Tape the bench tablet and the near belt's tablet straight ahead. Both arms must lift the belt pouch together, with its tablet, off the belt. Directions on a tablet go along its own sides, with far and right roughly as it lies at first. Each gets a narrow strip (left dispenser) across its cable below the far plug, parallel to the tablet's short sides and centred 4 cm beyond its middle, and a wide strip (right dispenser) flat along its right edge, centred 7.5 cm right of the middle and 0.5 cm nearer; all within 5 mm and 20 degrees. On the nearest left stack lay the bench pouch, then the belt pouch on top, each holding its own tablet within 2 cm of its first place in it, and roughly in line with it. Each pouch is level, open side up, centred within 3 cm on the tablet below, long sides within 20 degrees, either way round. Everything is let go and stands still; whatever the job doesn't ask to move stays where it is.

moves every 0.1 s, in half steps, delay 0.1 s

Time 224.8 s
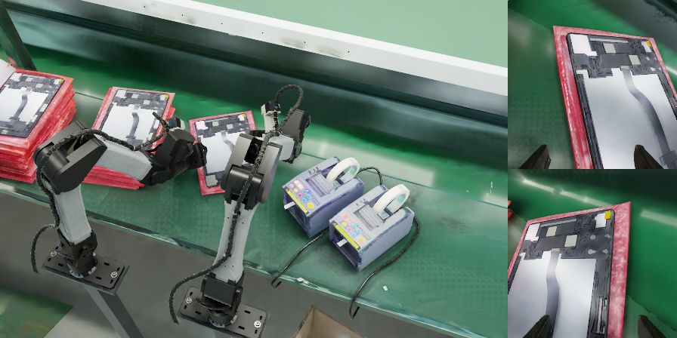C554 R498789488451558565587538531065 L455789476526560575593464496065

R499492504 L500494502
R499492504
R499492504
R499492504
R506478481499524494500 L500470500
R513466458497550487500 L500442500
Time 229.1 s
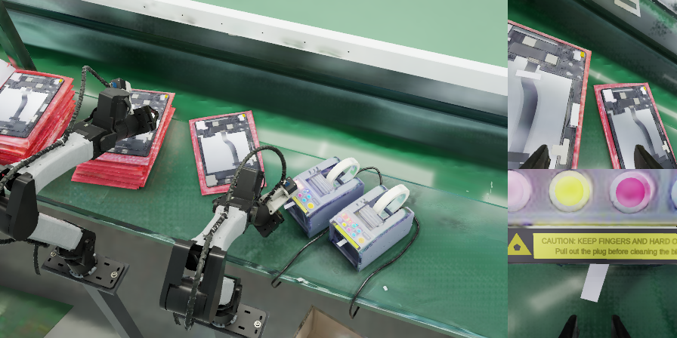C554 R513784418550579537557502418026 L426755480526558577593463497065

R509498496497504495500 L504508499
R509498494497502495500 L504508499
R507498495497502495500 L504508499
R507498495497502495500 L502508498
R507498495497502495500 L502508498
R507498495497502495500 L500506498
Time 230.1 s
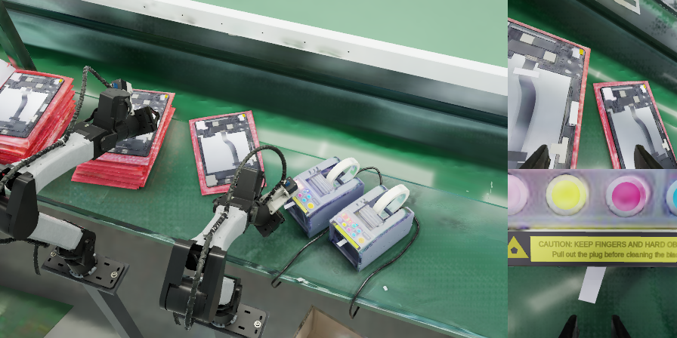C554 R514784418550578536557501418026 L426756479526558577593463496065

R505500497
R505500497
R504500499
R504498499
R504498499
R504498499
R503498496
R503498496
R503498496
R503498496
R504496501498514498500
R503494505498524498500
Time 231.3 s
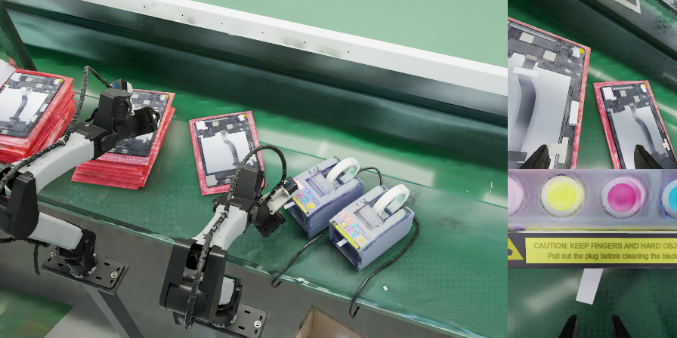C554 R514784418551578535556500417026 L426756479527559576593463496065

R502494509500534498500
R501496506500540498500
R504496503500544498500
R504494499500546498500
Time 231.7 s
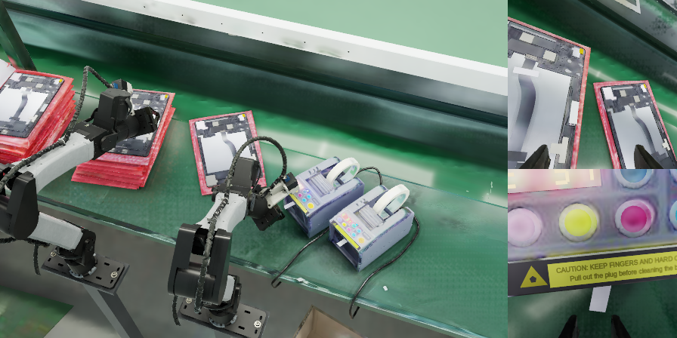C554 R514783421555578528546499411026 L426756479527559576593463496065

R504496493501536496500
R503500486501524496500
R504502480498516498500
R503502484496510497500
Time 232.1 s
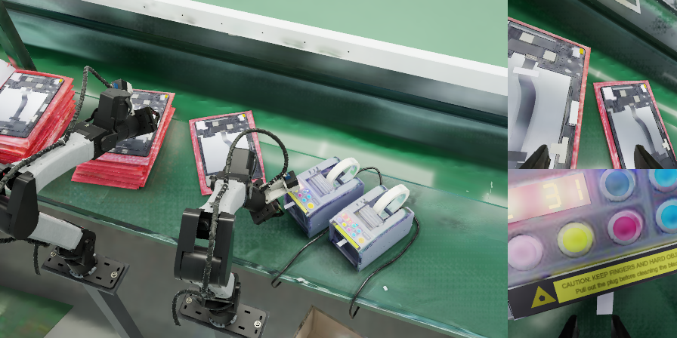C554 R514782422559578520532500405026 L426756479527559576593463496065

R502502488496506497500
R504502491496506497500
R504502493
R502502492
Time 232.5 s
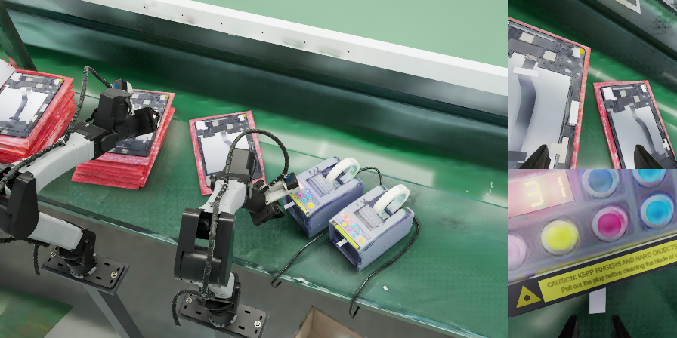C554 R514782421559578519530500405026 L426756479527559576593463496065

R501502494
R502502492
R503502495
R501502494
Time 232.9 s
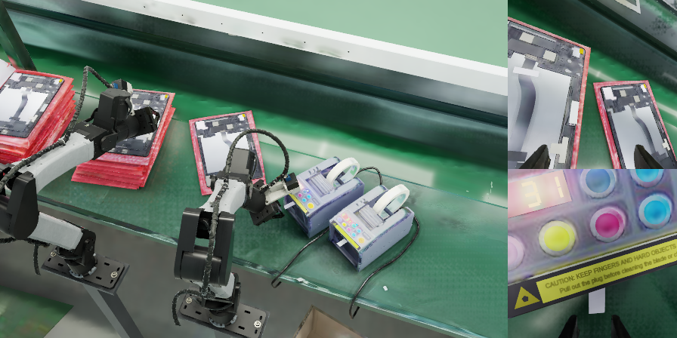C554 R514782421559578518529500404026 L426756479527559576593463496065

R501502494
R501500494
R501500494
R501502494
R502502492
R502502492
R502502492
R502502492
R502502492
R501502494
R501502496
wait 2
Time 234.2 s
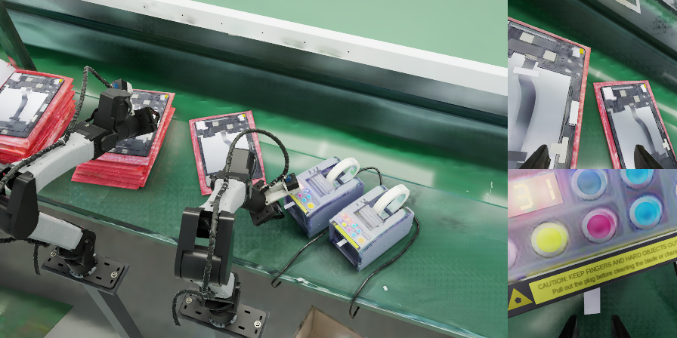C554 R514782420560578517528499404026 L426756479527559576593463496065

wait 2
R504496501
R509488504
R515482505
R517480506
R514488501
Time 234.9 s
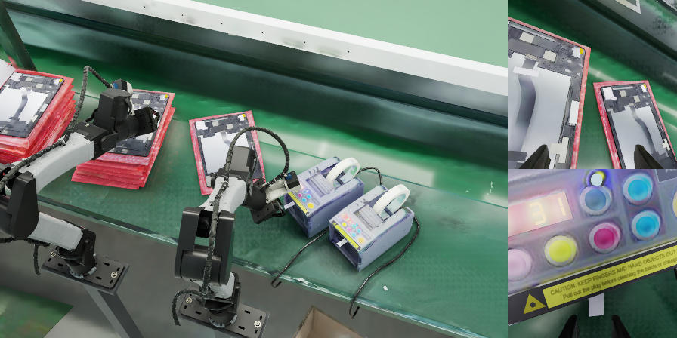C554 R515780421561577517528500404026 L426756479527559576593463496065

R508496500
hold
hold
hold
